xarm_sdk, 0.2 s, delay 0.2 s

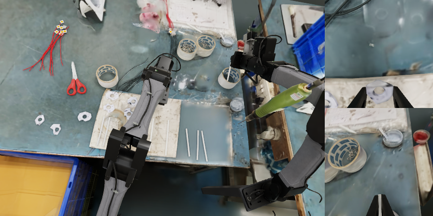R 553 -371 87, 72 -7 -69, -25 -95 -16, 6. L 462 15 20, 17 -8 -98, -40 -92 0, 40. Camera 141 162 755, 34 -21 -92, -27 -96 12
right.set_servo_cartesian([553.2, -370.6, 87.4, -166.6, -44.6, -24.4])
right.set_gripper_position(52)
left.set_servo_cartesian([462.1, 14.8, 20.0, 179.8, -10.9, -23.5])
left.set_gripper_position(368)

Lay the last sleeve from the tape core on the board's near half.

right.set_servo_cartesian([569.9, -377.6, 138.6, -167.1, -44.2, -24.6])
right.set_gripper_position(15)
left.set_servo_cartesian([464.4, 14.8, 68.3, 179.4, -15.4, -23.5])
left.set_gripper_position(481)
